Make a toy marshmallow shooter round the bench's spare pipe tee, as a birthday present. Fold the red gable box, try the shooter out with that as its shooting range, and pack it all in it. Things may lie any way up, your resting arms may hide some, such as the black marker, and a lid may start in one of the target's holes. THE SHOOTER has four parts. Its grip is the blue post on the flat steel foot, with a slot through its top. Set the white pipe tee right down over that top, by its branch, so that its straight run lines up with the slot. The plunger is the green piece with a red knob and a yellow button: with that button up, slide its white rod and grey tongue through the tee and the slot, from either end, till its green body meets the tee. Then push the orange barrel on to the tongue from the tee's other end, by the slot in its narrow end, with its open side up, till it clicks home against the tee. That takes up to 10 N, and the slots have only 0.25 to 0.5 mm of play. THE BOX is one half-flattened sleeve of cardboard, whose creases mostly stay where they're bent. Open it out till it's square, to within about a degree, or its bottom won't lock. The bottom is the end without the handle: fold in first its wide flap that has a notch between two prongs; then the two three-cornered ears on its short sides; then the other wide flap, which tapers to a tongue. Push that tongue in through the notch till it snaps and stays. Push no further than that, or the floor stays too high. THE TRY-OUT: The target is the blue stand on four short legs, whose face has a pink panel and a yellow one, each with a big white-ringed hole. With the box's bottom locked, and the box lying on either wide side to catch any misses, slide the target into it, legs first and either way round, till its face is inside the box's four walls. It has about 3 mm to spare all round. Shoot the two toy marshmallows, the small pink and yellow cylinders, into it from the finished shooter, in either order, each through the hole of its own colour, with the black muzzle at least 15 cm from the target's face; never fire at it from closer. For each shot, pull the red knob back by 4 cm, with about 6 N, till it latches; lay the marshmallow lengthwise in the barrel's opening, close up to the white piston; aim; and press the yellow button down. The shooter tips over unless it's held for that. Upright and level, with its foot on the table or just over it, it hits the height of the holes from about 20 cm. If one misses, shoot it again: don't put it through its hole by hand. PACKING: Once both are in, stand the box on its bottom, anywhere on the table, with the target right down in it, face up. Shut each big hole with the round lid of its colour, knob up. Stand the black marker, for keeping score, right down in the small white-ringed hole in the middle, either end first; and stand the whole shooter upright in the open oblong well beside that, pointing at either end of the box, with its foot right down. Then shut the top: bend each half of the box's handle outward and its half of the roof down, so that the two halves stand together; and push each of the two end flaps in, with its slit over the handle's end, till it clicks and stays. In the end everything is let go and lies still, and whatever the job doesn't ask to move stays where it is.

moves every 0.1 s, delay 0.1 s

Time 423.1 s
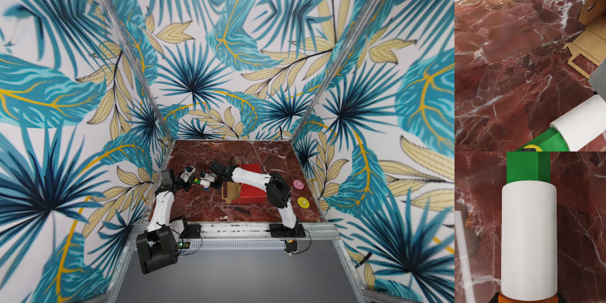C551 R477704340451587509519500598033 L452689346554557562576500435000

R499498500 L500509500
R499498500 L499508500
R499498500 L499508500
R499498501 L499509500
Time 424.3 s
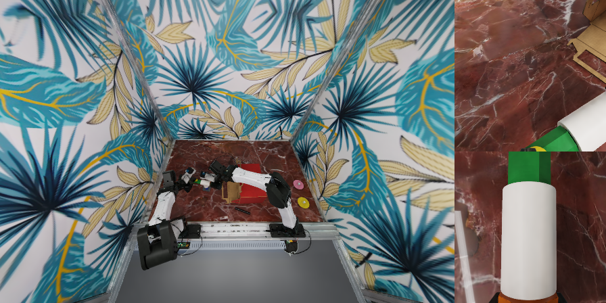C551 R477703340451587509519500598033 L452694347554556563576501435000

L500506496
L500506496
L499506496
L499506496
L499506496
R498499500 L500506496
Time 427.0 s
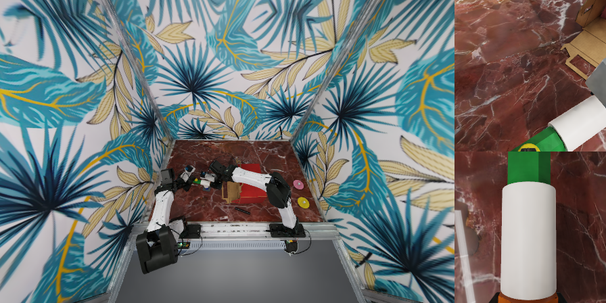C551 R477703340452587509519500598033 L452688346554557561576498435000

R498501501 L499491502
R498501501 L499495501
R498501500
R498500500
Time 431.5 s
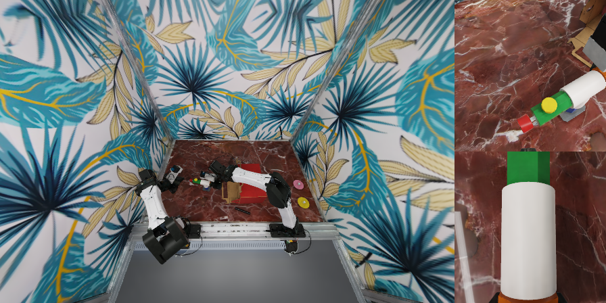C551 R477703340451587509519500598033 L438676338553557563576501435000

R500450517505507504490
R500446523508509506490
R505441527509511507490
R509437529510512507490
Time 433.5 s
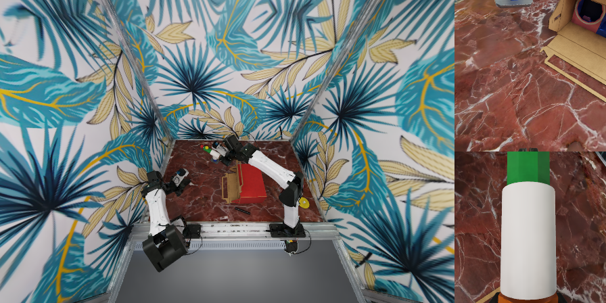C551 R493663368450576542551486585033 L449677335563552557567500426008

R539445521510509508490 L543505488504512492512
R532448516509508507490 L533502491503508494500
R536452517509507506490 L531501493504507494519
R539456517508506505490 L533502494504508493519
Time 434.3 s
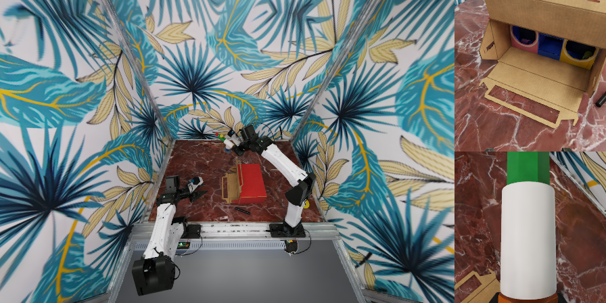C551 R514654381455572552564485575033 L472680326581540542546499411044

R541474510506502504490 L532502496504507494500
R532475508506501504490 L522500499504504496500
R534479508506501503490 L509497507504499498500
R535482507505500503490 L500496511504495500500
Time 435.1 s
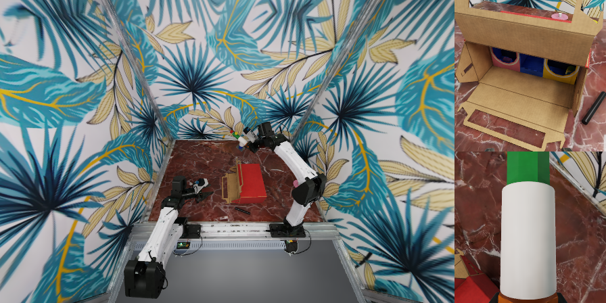C551 R536658388459575552569488572033 L481680324588533535538499407044

R535486502505499504490 L498503505502497501500
R526483502506499504490 L498503505502497501500
R528485502506500504490 L499503504502497501500
R530488500506500504490 L499503504502497501500
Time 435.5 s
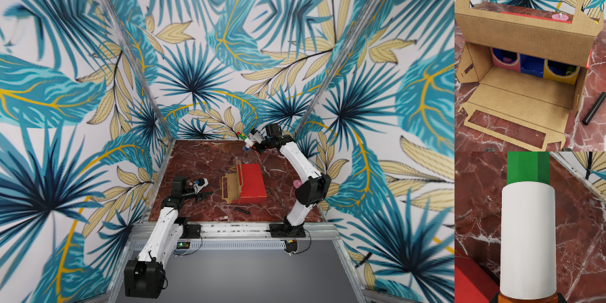C551 R548662389460576550571491570033 L481680324588533535538499407044

R532492498505500504490 L499503504501497501500
R525487499506499503490 L498503505501497501500
R525490499506500503490 L498503505502497502500
R525494497506501503490 L499502504502497502500
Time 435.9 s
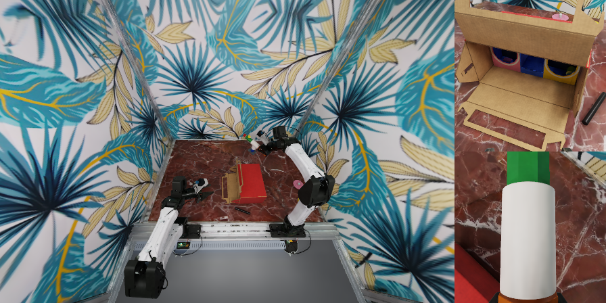C551 R558667389461578549573494568033 L481680324588533535538498407044

R528500494504501503490 L499502504502497501500
R521494496504501503490 L498502505502497501500
R521496497504502502490 L498502505502497501500
R520500495504503502490 L499502504502497501500
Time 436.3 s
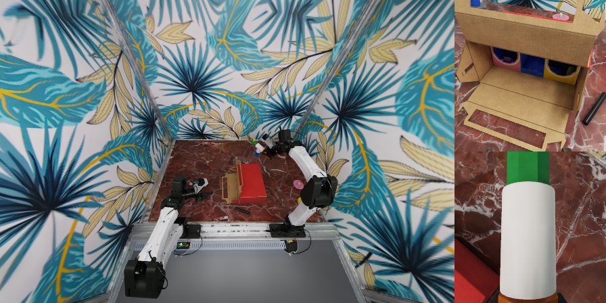C551 R568674388463580548576497565033 L481680324588533535538498408044

R522508491502503502490 L499502504502497501500
R516501493502502502490 L499502504502497501500
R516502494502503501490 L498503504501497502500
R514505493502504500490 L498503504501497502500
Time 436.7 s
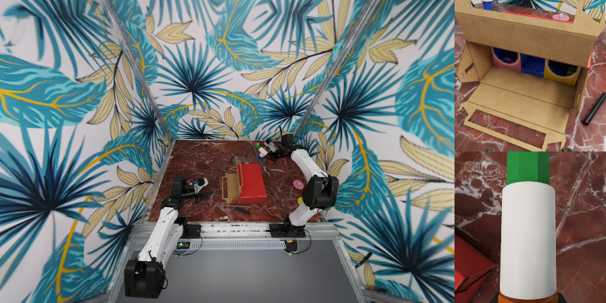C551 R574682385465582545580500561033 L481680324588533535538498408044

R516515488500505499490 L498503504502497502500
R513509490500504499490 L498502504502497502500
R513508491500506498490 L498502504502497502500
R514506494502507497490 L498503504502497502500
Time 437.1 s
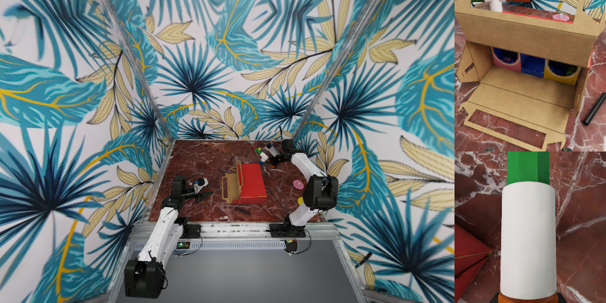C551 R577691381467585541581504558033 L481680324588533535538498408044

R514509492501508496490 L498503504502497502500
R512503494501506497490 L498503504502497502500
R510500498502505497490 L498503504502497502500
R508497502504505498490 L498503504502497502500
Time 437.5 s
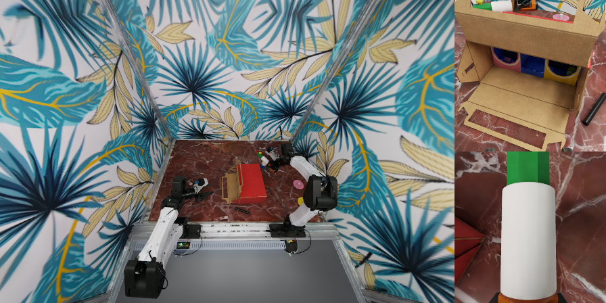C551 R580698377471588539584504555033 L481680324587533536538498408044

R507500502504504498490 L499503504
R507500500503504499490 L500502503
R506498502503503499490
R505497503503503499490
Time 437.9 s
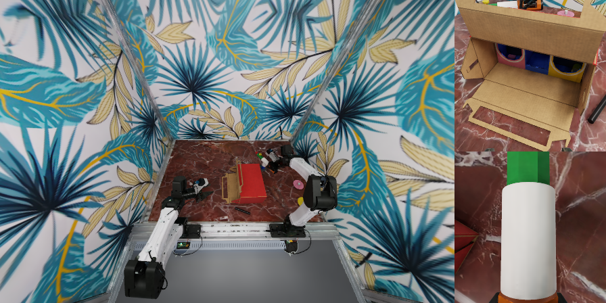C551 R581702377473588539585503553033 L480681325586534538540500408044

R505498503503503499490
R505498502503503499490
R505499502502503499490
R505500502502503499490
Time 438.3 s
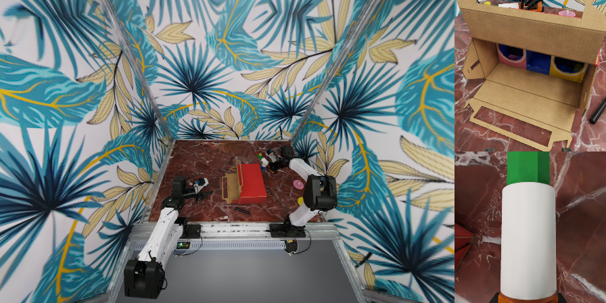C551 R581703377473587541585502553033 L481681325586534538541500409044

R505499502502503500490
R505499501
R505498499
R504498498
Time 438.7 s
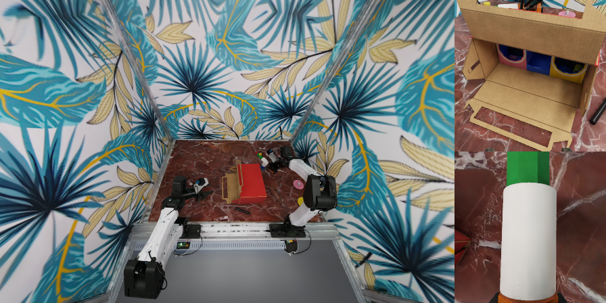C551 R581703378473586543585500553033 L481681325586534538541500409044

R504498498
R504498497
R504498497
R504498497
R504498497
R504498497
R504498497
R503498497
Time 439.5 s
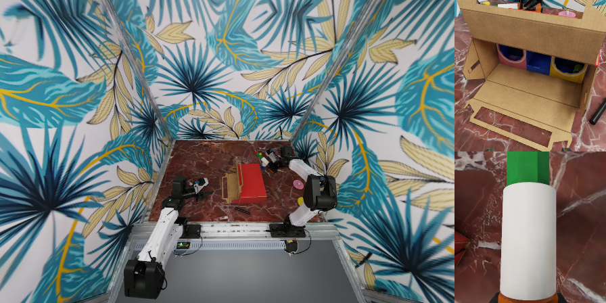C551 R581703378473586543585500552033 L481681325586534538541500409044

R503498497
R502498497
R501498498
R501498498
R501498498
R501498498
R501498498
R501498498
R501498498
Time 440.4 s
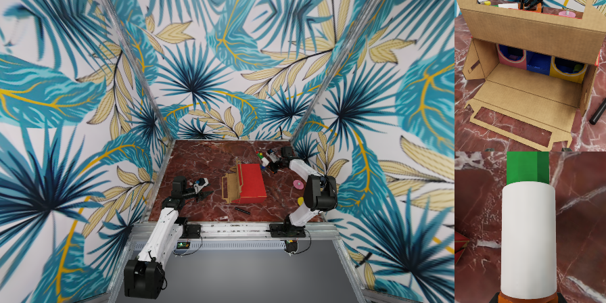C551 R582703378474586543586501551033 L481681325586534538541500409044

hold
hold
hold
hold
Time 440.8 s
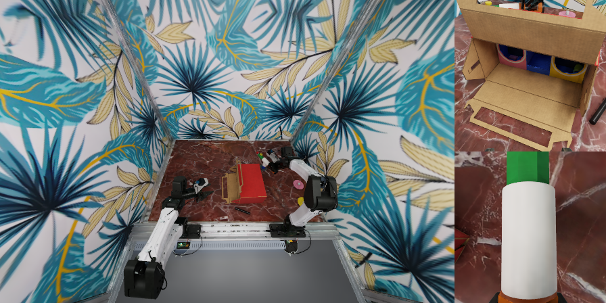C551 R582703377474587542586501551033 L481681325586534538541500409044

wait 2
R499499501500499500520
R499499501500499500520
R499499501500499500518
hold
R499502501
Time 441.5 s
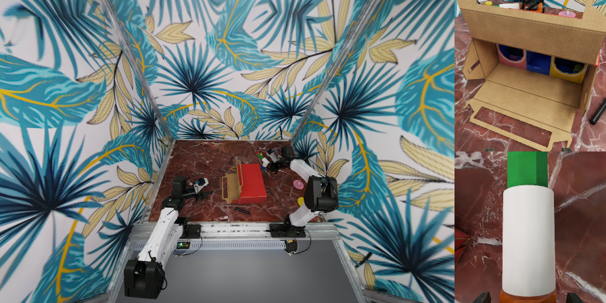C551 R582702377474586543586500551052 L481681325586534538541500409044

R499503501
R500503501
R503491496
R505479491
R505465488 L491496500498499502500
R504456487 L482493501497497505500
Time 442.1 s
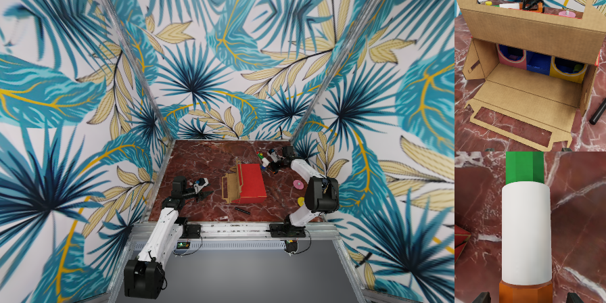C551 R583699376475586543587500550052 L480681325586534538541500409044

R500468489 L483490500498498504500
R488477487496500500500 L485487498499500504500
R476483485493502499500 L487492495497501504500
R469479486493505499500 L484491496496500505500
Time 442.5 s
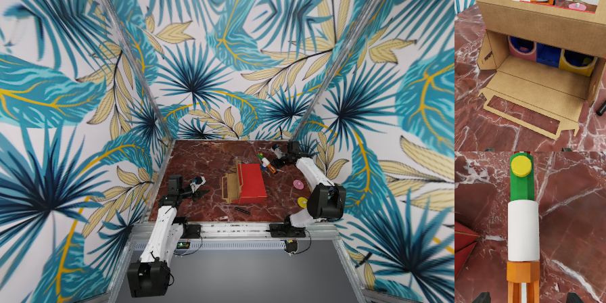C551 R583687375475585546587498549052 L475679327582539542545501411044

R477481490495505498500 L489491496497501503500
R480482488496509498500 L488490494497502503500
R478486484496511498500 L487490494497501503500
R470485482497512498500 L483487496497500504500
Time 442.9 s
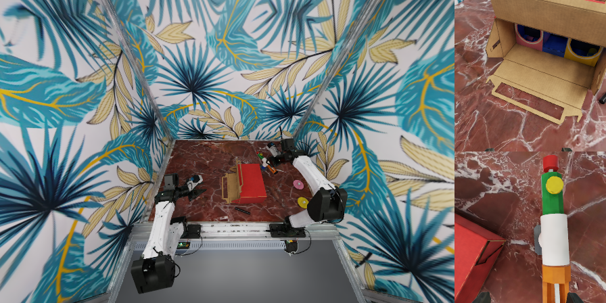C551 R573679372477586545588499547052 L469677327578546543548500412044

R477486486498511498500 L488489495498501503500
R480485487500513498500 L486489494497501503500
R480485486501514499500 L483489494496500504500
R473483482502514499500 L478486496496498506500
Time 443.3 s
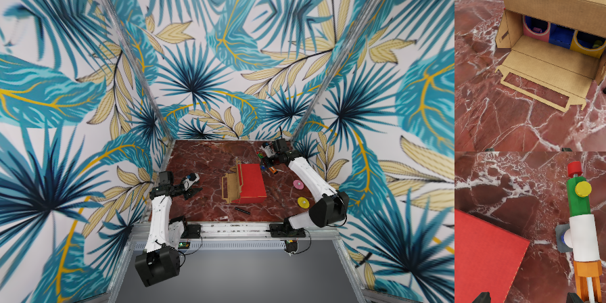C551 R563675367480586547591499541052 L464675327575550543550501413044

R479485486502513499500 L483489495496499505500
R482484486503514500500 L492494492497501503500
R483484484504516501500 L498497491497502501500
R478482479505515502500 L500497494
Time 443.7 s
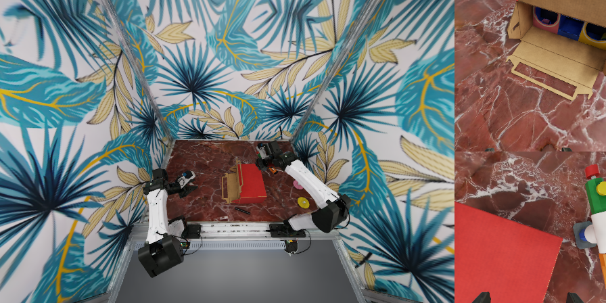C551 R553670362482585550594499534052 L459672328571555544552502414044

R484484484505514502500 L500496497
R487482485506515504500 L499496498
R487482483508516505500 L499496499
R481479477509515507500 L499496499
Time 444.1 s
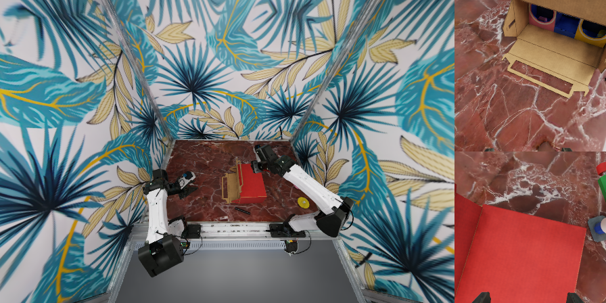C551 R544665354483581556597503526052 L459673327572555543551501414044

R487483483507513505500 L499495499
R491485483507514507500 L499495499
R491485481508515508500 L499495499
R487483477509514510500 L499495499
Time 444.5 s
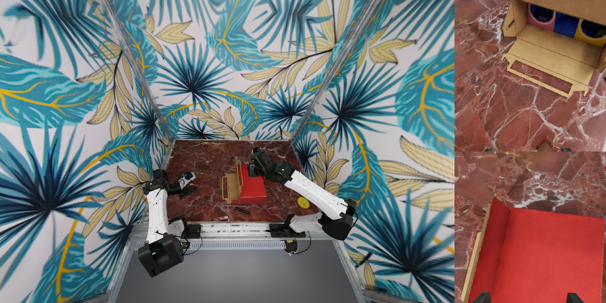C551 R537659346480575563598510519052 L459673327572555543550501414044

R489485475509514512500 L499495499
R494490478508515512500 L500496499
R496495481507514511500
R498498490506513508500
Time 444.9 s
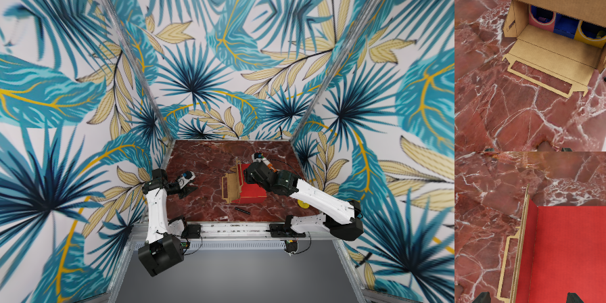C551 R531653336474567569596523514052 L459672327571556543551501414044

R500504495506512506500
R501508496505510505500
R501511495505508504500
R500508496505507504500
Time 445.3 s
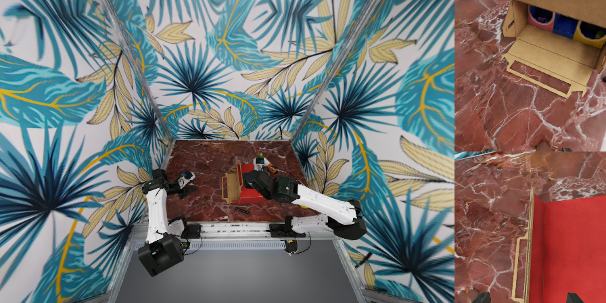C551 R529653331473563572595531508052 L459672326572556542551500414044

R500506498505506504500
R499506498505506503500
R500507498505506503500
R500507498505505502500
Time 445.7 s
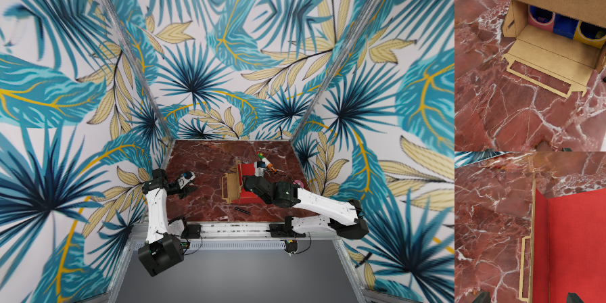C551 R528655329471560574593537506052 L459672326572556542551500414044

R501506500504505501500
R502503502504504500500
R502503503504504499500
R502504503503503498500
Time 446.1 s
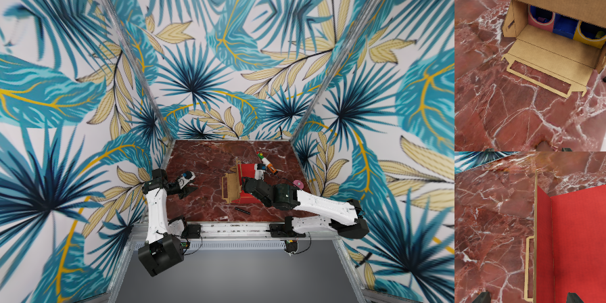C551 R528656328470558575592540505052 L459672326572556542551500414044

R502504503503503497500
R502504503503503497500
R503504503503503497500
R503504503503503497500
R503504503503503497500
R503504503503503496500
R503505503503503496500
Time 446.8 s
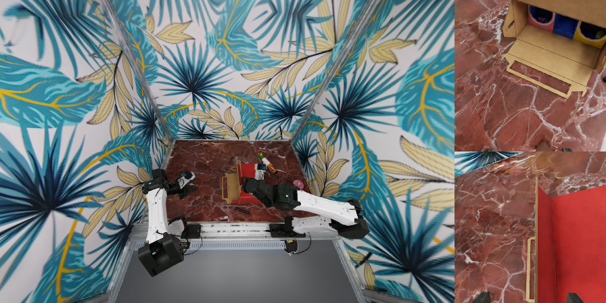C551 R528655328470558576591541505052 L459672326572556542551500414044

R502505502502502497500
R501505502502502497500
R501505501502502497500
R501504501502502497500
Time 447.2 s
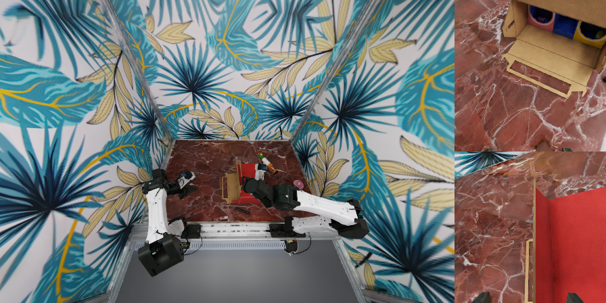C551 R528655328471557577591540504052 L459672326572556542551500414044

R501505501501501497500
R501505502501501497500
R501505502501501497500
R499512513501501497500
R497520524501501497500
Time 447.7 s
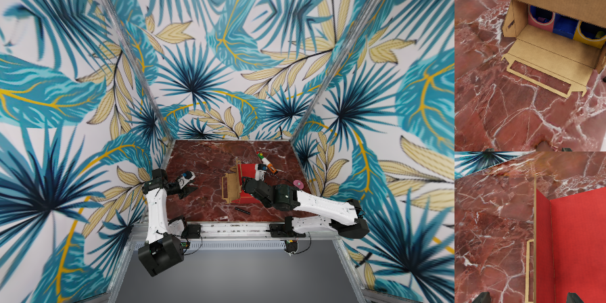C551 R528655328471557577591541504052 L459672326572556542551500414044

R494525530501500497500
R489524527501498497500
R485520521501496498500
R484517517500496498500
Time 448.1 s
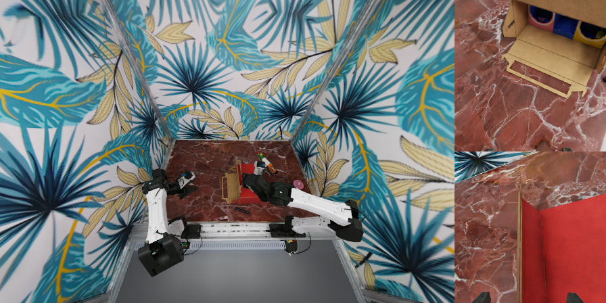C551 R529661337475557579592540501052 L459672326572556542551500414044

R486515515500496498500
R488514513500497498500
R491514511500497497500
R492513509500497497500
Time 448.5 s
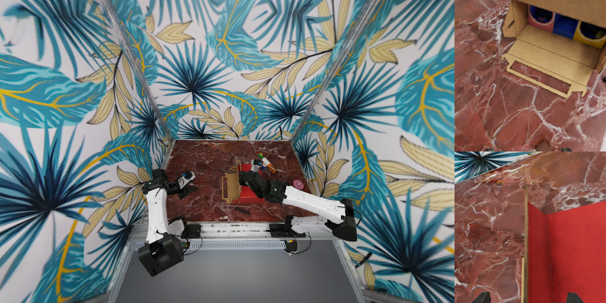C551 R526664341473556578591541502052 L459672326572556542551500414044

R493513508500497497500
R493514508499498497500
R494515508499498497500
R494514507499498497500
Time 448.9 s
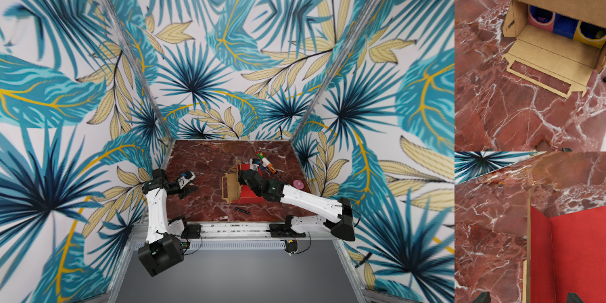C551 R525665343473555579591541503052 L459672326572556542551500414044

R495512505499498497500
R495510503499498497500
R496510502499498496500
R497510502499498496500
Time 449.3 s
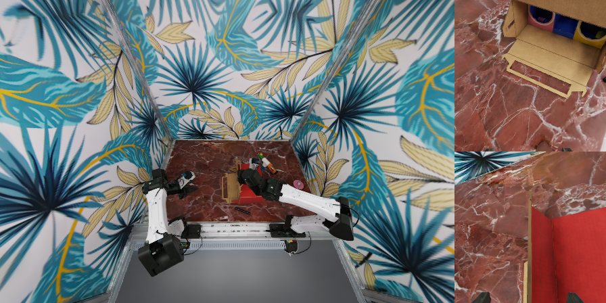C551 R524666344472555578591541503052 L459672326572556542551500414044

R497510502499498496500
R497510502499498496500
R497509502499499497500
R498509502499499497500
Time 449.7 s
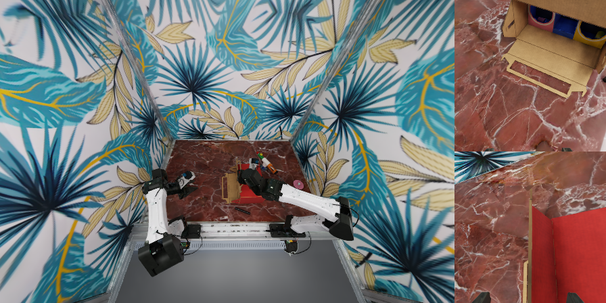C551 R524666345472556578591541504052 L459672326572556542551500414044

R498509502499499497500
R497509502499499497500
R497509502499499497500
R498509502499499497500
R498509502499499497500
R497509502499499497500
R498509501499499497500
R498509502499499497500
R498509502499499497500
R498509502499499497500
R497509501499499497500
R497509502499499497500
R498508501499499497500
R499507501
R499506501
R499506501
R499506501
R499506501
R499506501
R499506501
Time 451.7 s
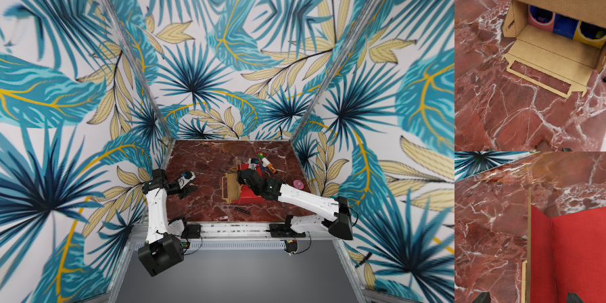C551 R524667345473556578592540504052 L459672326572556542551500414044

R499505500
R499503500
hold
hold
